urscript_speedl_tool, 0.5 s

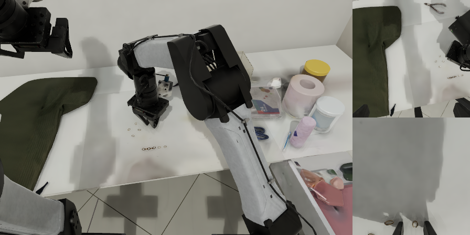R -80 547 486, 1 100 -1, 87 -1 -50, 24. L -260 255 412, 1 88 48, 100 0 -2, 94. Camera 560, 0 73 68, 100 1 0

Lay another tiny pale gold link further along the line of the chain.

speedl(in_tool([0.002, 0.002, 0.020, -0.01, 0.00, 0.00]), a=5) # right
rq_move(189) # right
speedl(in_tool([0.000, 0.000, 0.000, 0.00, 0.00, 0.00]), a=5) # left
rq_move(0) # left
